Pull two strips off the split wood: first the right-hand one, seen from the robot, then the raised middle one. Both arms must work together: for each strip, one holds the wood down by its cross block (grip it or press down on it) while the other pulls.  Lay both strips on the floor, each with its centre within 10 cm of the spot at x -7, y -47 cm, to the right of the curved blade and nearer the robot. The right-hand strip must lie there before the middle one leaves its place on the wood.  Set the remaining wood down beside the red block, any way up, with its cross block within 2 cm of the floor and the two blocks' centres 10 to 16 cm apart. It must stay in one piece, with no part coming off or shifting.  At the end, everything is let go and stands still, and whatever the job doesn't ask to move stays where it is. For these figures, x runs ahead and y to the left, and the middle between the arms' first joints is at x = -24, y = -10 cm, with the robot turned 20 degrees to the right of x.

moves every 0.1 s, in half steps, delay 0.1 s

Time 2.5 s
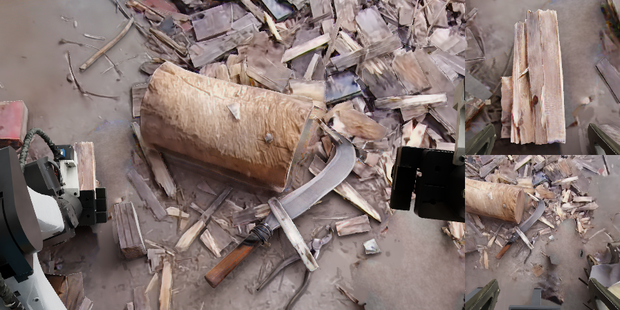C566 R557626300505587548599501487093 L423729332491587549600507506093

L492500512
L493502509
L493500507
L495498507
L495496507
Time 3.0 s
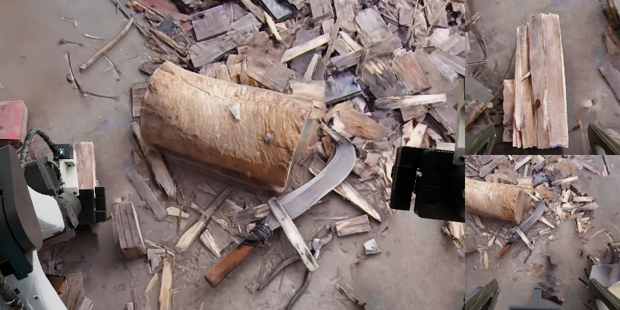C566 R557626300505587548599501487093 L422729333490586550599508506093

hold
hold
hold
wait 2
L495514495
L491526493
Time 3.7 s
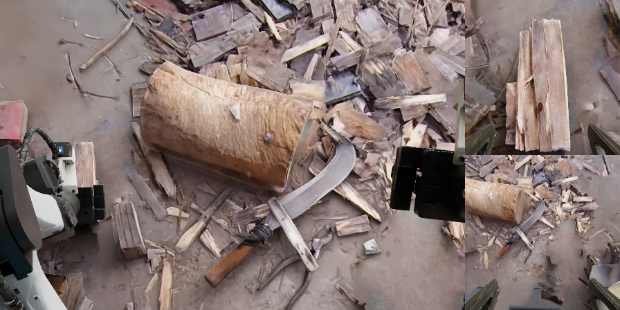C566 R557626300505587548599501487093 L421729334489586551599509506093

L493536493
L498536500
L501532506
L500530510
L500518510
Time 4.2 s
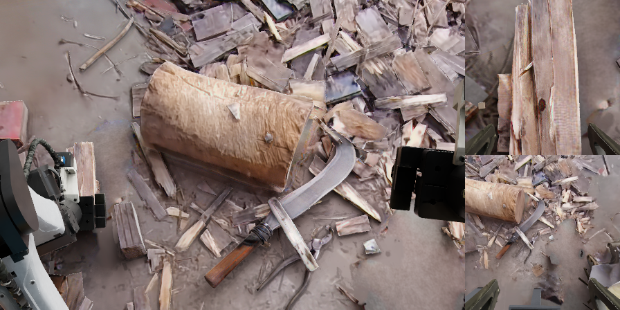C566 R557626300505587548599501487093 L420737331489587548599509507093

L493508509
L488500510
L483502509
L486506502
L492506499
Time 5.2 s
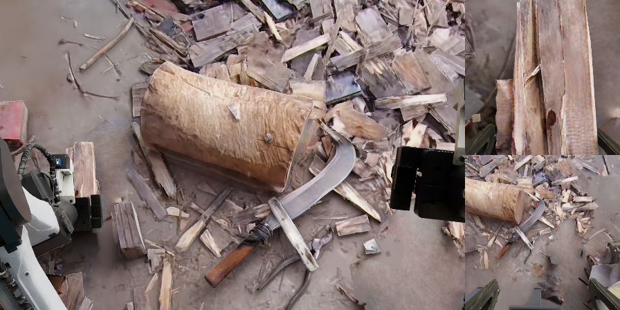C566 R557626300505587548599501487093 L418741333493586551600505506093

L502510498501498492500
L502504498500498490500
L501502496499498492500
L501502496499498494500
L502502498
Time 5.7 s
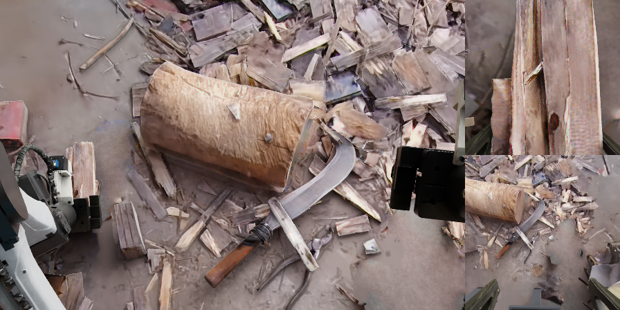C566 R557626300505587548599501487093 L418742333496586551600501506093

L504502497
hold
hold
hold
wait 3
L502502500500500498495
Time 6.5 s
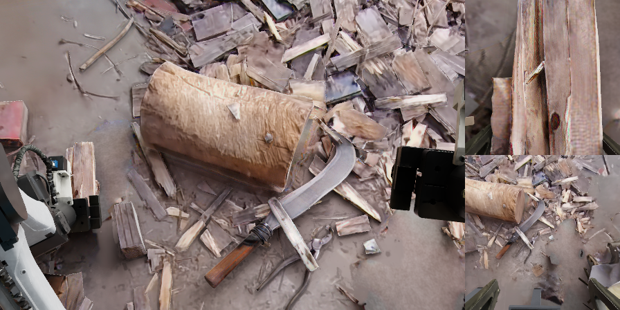C566 R557626300505587548599501487093 L418742333496586551600500507093

L502502500500500498495
L502500498500500500493
L498500498498500500493
L498500498498500500495
L498500498498500500495
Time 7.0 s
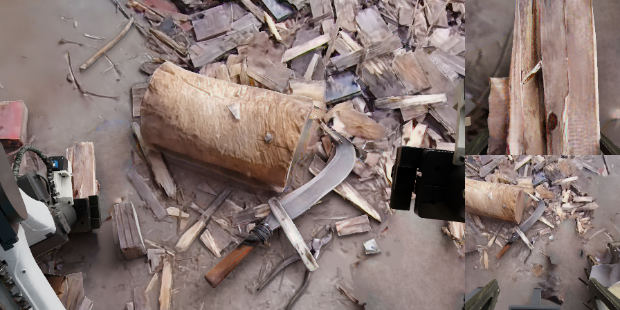C566 R557626300505587548599501487093 L418742333497586551600499507089

L512484488498512498506
L527468479495524497500
L533462478493538495500
L536456486495548493500
L527456506499554492500
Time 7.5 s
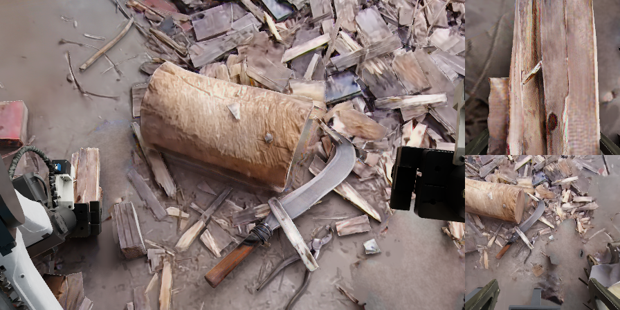C566 R557626300505587548599501487093 L420742329501588547600498501089

L517456519503558491500
L511456529505560493500
L513456526507562491500
L517460519504564489500
L523466514502564486500
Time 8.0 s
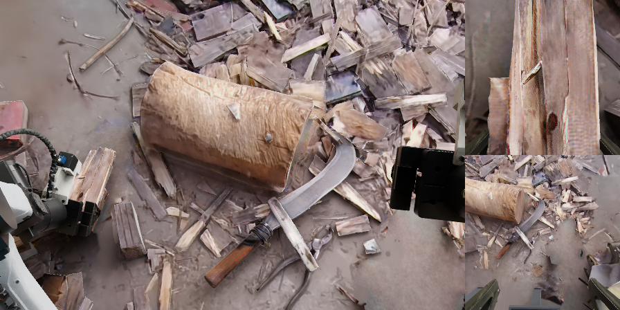C566 R557626300505587548599501487093 L421738331520590539595492470089

R466526512502506514495 L528472507497564484500
R431552526505512528495 L535482500495562483500
R402572535509516539493 L539486491493562481500
R394566544516522546494 L539484489492562479500
R395556552522528549493 L537482494492560479500
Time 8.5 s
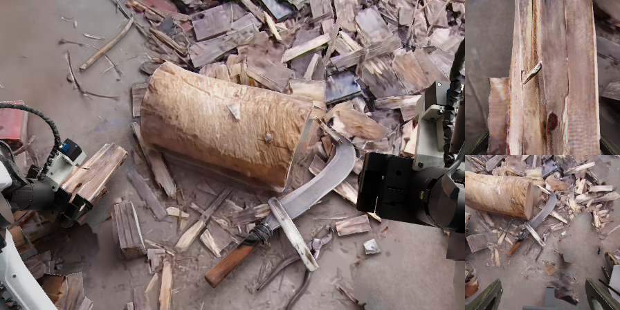C566 R547637302497589545598512484086 L420735335534590528579489440089

R394550558523530551493 L538480496492560479500
R393548561523530553493 L542480495490560477500
R393548565523530553493 L544478495490560475500
R391546565525532555493 L552480495488560476500
R392542567525532555493 L556480493486560476500
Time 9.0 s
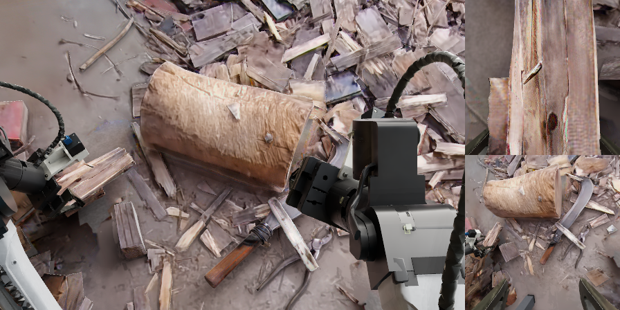C566 R526655308480584550588538471073 L418735339544589512556483419089

R390538569528532556493 L557480490484560476500
R391534573528532556493 L553482487482560479500
R391540575526530556493 L548480484480560479500
R393540575525530555493 L547478480480560479500
R393536575526532556493 L544476470481544481500
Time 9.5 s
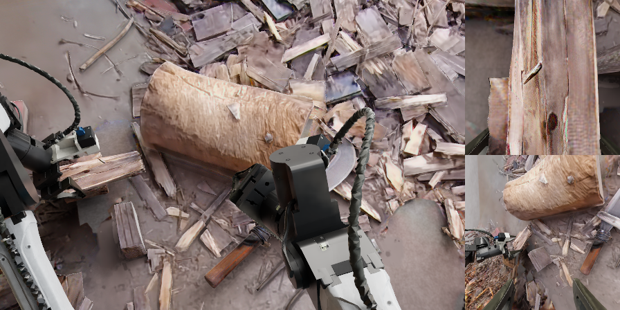C566 R504672315465573559568563462060 L422736346549587493525479405089

R391530575528532556493 L542474460481528483500
R391526577530532558493 L537472453481516483500
R393522575530532560493 L529476465484510487500
R399518572531534562493 L526482473488508488500
R402514569531532562493 L524484476488506490500
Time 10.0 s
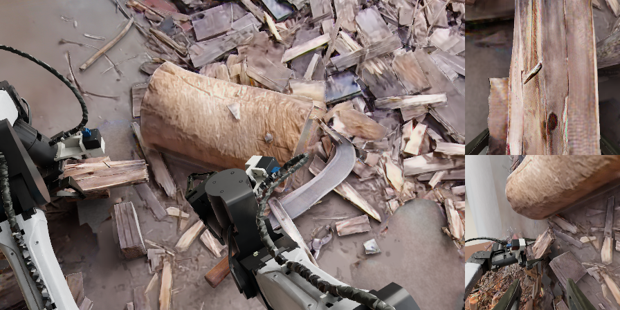C566 R484691323457560567543579456047 L424736344550585483511475404089

R415508563530530556494 L525486478488506490500
R425500561529526550500 L525488478488506490500
R435492558529520542500 L525490478490504490500
R442498550526516534500 L525488478490504490500
R452516541521512527500 L525488478490504490500
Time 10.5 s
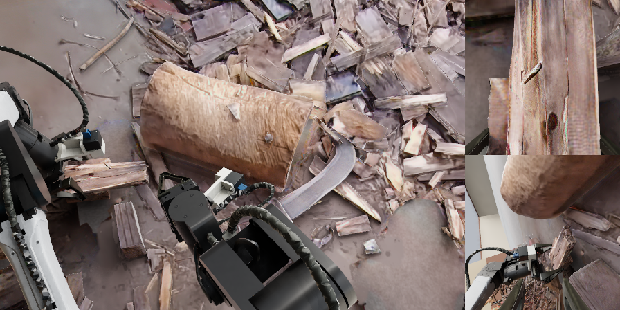C566 R469704330455544577517589459040 L424737344550585483511474404089

R457530532516512524500 L525492478490504490500
R466534526513510518500 L525494478490504490500
R469534521513508516500 L525496478490504490500
R475528518510506512500 L525498480490504490500
R478526516510504510500 L523498480490504490500
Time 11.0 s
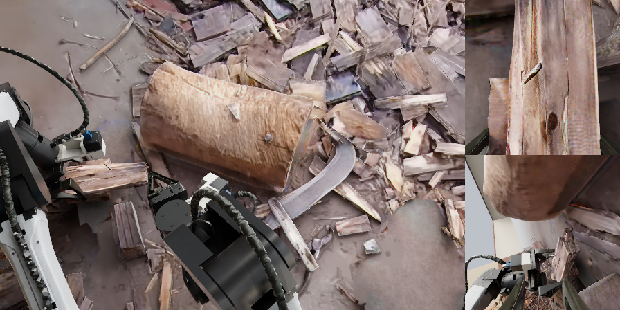C566 R462714335455537581507592462040 L424737344551584482511474404089

R482526511509502507500 L523498482492504489500
R483528509507502505500 L522494486492504491500
R487524504507502503500 L520492488494504491500
R490518502507502503500 L520494488494504491500
R494514501507502503500 L520506488494504491500
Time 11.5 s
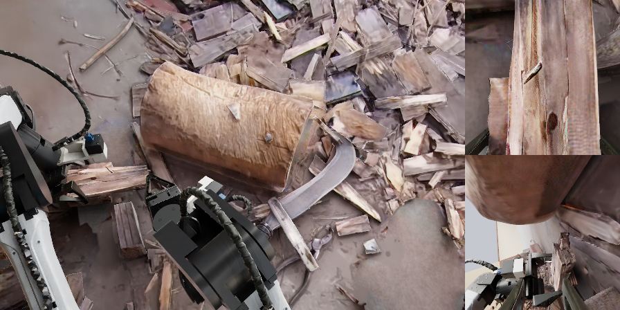C566 R460722337455535582505593464040 L424739343551584481510472405089

R494514501505502503500 L520518488494504491500
R494508501 L520518488494504491500
R494502501 L520516488497504492500
R494498501 L520518488497504492500
R494498501 L520518488497504492500
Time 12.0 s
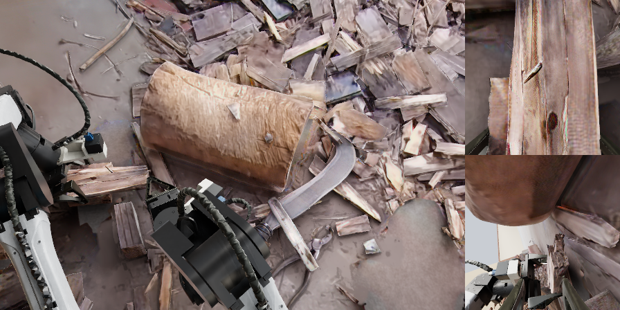C566 R460724337455534583504593464040 L424739343552583480510471405089

R496500499 L520516488497504492500
L520516488497504492500
L518516489497504492500
L518516489497504492500
L518516489497504492500
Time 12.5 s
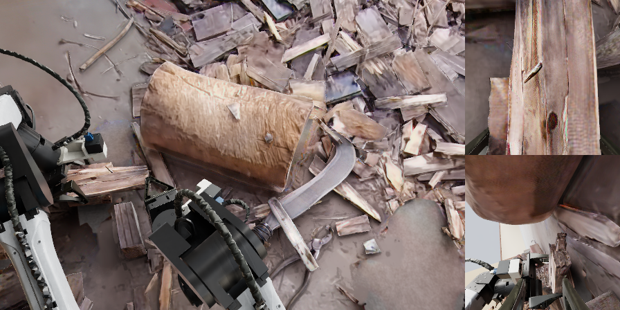C566 R459724337455532583503594466040 L424739343552583480510471405089

L520516488497504492500
L520516488497504492500
R496512499500498502500 L517516491497504494500
R491522497501498504500 L513516492
R487528496501498506500 L509516494499502496500
R485530494501498508500 L508516497
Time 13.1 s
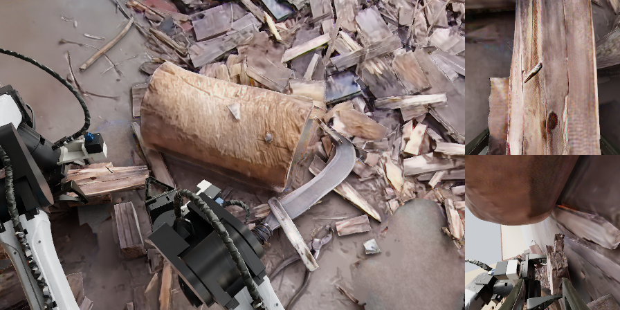C566 R459726337455531584502594466040 L424739343552583480510471405089

R484522499501498508500 L504516497500500500500
R484518503502500510500 L500514500
R486510511501500508500 L502514500
R484506515 L502514500
R487502516 L504514501
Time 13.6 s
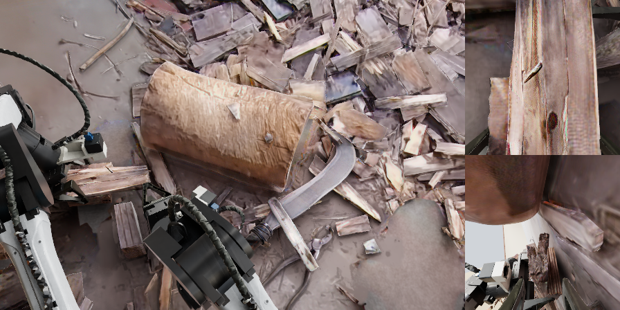C566 R456732337453529583499594466040 L424739343552583480510470405089

R489504516 L504514501
R494510513 L504514501
R496518511495500497500 L502514500
R498520511495500495500 L502514500
R498520512495500495500 L502514502
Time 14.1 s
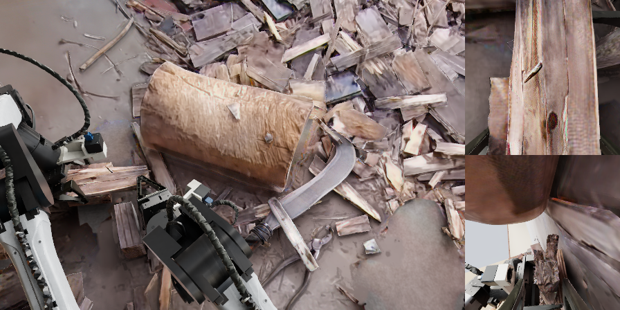C566 R453730340452526584496595469040 L424739343552583480510470405089

R501518508495500495500 L504514501
R505516505495500495500 L504514501
R506516501495500495500 L504516501
R506514501495500495500 L502514500
R507514503495500495500 L502514500
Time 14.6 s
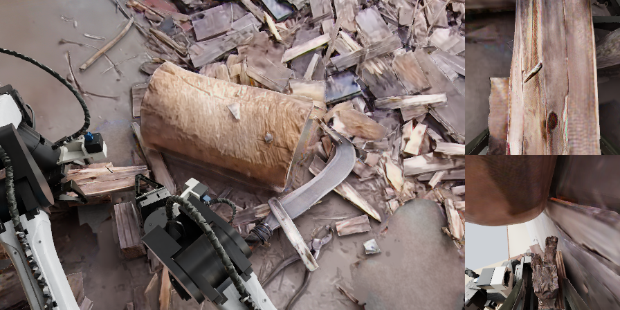C566 R452731341453526584496595468040 L424739343552583480510470405089

R507512503495500497500 L502514500
R504510501 L502514502
R502506500 L502514500
L502514500
L502514500
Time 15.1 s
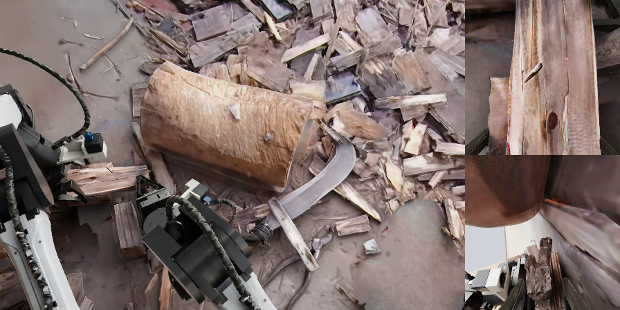C566 R452733341453528584498594467040 L424739343552583479510470405089

L502514500
L502514500
L502514500
R502498502500500500493 L502514500
R502498502500500500493 L504514499
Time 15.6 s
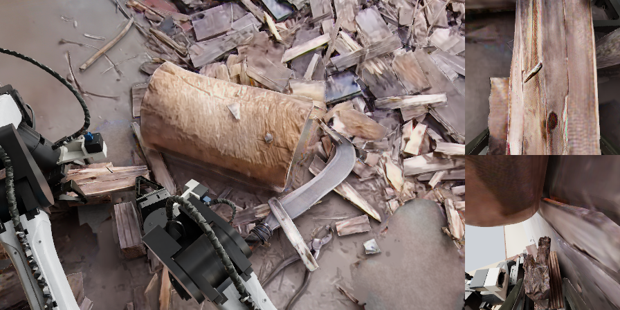C566 R452733341452529583498594466038 L424739343552583479510470405089

R500498502500500500486 L502514500
R500498500500500500486 L502514500
R500498500500500500486 L502514500
R500498500500500500487 L504514501
R500498500500500500489 L502514500
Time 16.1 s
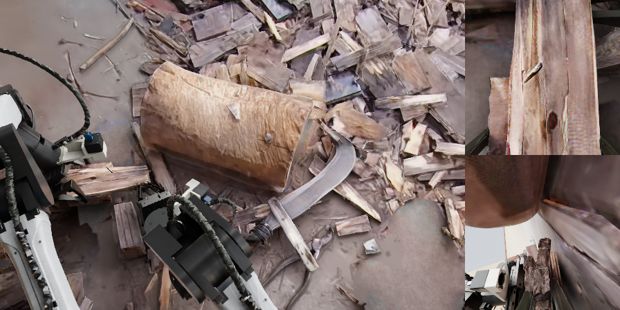C566 R452733341452529583498594466016 L424739343552583479510470405089

R500500498500500500491 L502514500
R500500498500500500495 L502514500
R500500500500500500495 L502514500
R500494500500500500495 L502514500
R500488502 L502514500
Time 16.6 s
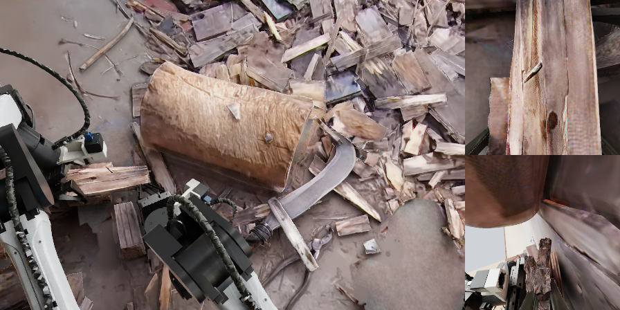C566 R452733341452529583498594466013 L424739343552583479510470405089

R500484502 L502514500
R501478504 L502514500
R503474504 L502514500
R505468507 L502514502
R514460512 L502514502
R523456514 L502514502
R530450519 L502514500
R532446523507502503490 L502514500
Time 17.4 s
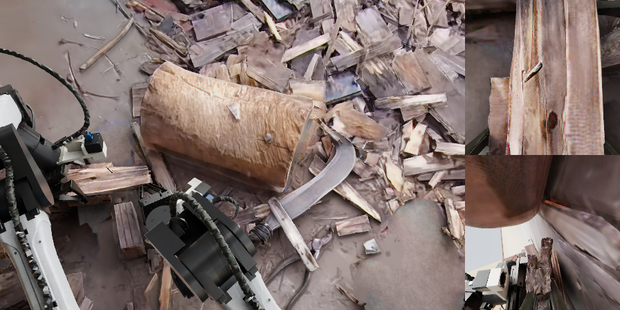C566 R453732341452532582500593464013 L424739343552583479510470405089

R528440524507502503490 L502514500
R528432522509504503490 L502514500
R543426517508512499490 L502514500
R554424509507518495490 L500514500
R567428503505524491490 L500514500
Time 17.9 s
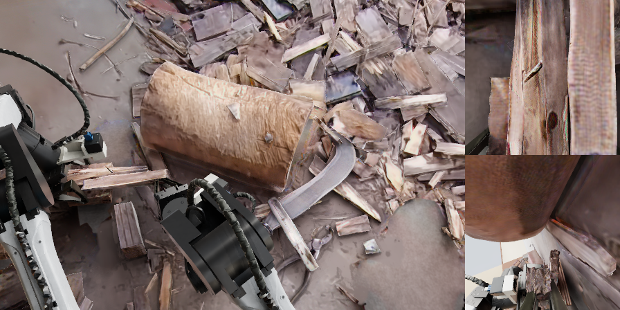C566 R463728342456535583500592461013 L424739343552583480510470405089

R573430500502528489490 L500514500
R589434489495526493490 L500514500
R602438479487524496490 L500514500
R621440469486520500490 L502514500
R626442466487514504490 L502514500
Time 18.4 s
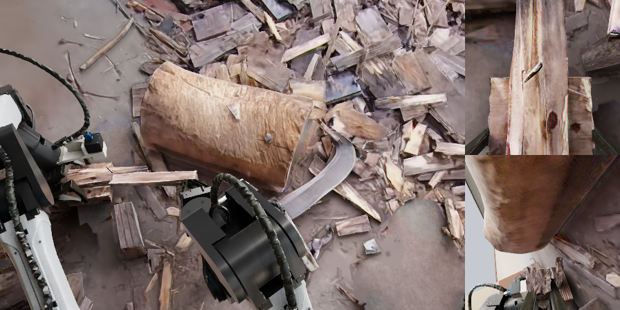C566 R480719337470543585501589455013 L424739343552583480510470405089

R631444461491508506490 L502514500
R631444458495502507490 L500514500
R625448462496488503490 L500514500
R618450468495474497490 L500514500
R606458478487448486490 L500514500
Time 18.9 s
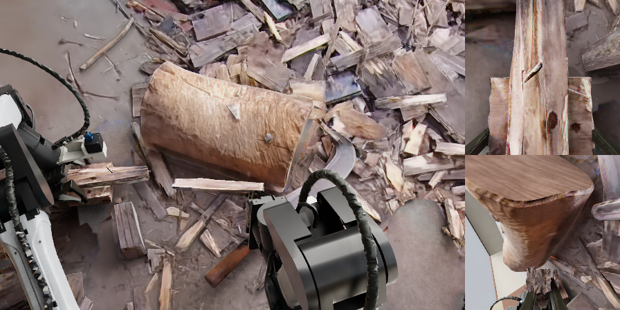C566 R512712328478553582495584445013 L424739343552583480510470405089

R593474474475426474490 L500514500
R581496466462410468490 L500514500
R574514455454402465490 L500514500
R572532433443398465490 L502514500
R577538418437398466490 L502514500
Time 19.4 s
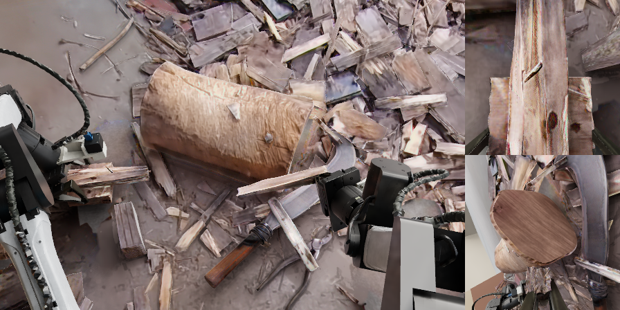C566 R540705332467567567528574439013 L424739343552583480510470405089

R582544411435396464490 L502514500
R589548406433398465490 L500514500
R594552397431398465490 L500514500
R593554391431402465490 L500514500
R593560389433406467490 L500514500
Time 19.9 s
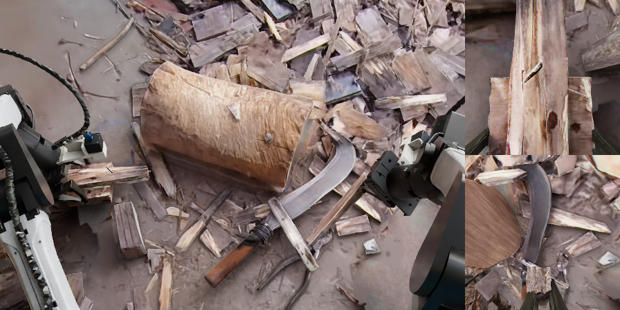C566 R564713329466591524574542447013 L424739343552583480510470405089

R597562392435408466490 L500514500
R599566402437410464490 L502514500
R605566411437412464490 L502514500
R583560427449430472490 L500514500
R565556438458446481490 L500514500
